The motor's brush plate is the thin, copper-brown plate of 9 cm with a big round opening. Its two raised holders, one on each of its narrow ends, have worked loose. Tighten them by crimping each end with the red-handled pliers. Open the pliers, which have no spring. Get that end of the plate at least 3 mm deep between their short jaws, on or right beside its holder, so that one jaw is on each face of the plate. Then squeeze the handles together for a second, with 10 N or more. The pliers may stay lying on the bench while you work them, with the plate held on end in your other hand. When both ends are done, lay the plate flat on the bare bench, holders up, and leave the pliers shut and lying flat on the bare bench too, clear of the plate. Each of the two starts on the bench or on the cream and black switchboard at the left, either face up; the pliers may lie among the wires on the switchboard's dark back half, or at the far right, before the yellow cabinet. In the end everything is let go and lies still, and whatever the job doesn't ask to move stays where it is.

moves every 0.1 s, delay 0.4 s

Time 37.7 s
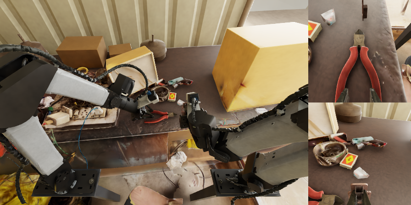C551 R536621342489528595599491514008 L501635340575566507511498401029

R500492502505503508493
R500492501504502507493
R501492500503502506493
R501492500503502506493
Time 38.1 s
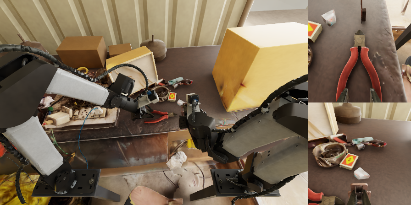C551 R536622343489526596599493513008 L501635340575566507511498401029

R501492500503502506493
R501492501503502506493
R501492501503502505493
R501493501502501504493
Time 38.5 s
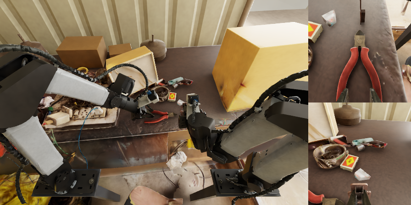C551 R536622343489525596599494513008 L501635340575566507511499401029

R501495501502501502493
R500497501
R500497501
hold
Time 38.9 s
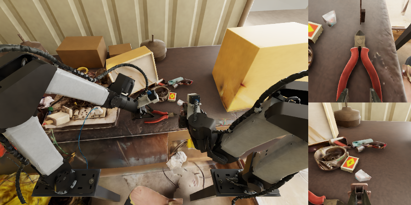C551 R536621343489523597599497512008 L501635340575565507511499401029

hold
hold
hold
L503502501500500500491
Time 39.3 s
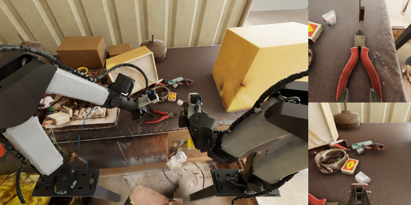C551 R536620343490522597599499511008 L501635340575566507511499401029

L507504501500501500491
L506507501500501500494
L504511500
L502516499
L501518499
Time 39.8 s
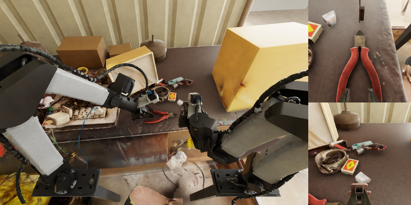C551 R536620343490522597599499511008 L501635341575565507511499401023

L501519499
L500519498
L500519497
L499520497
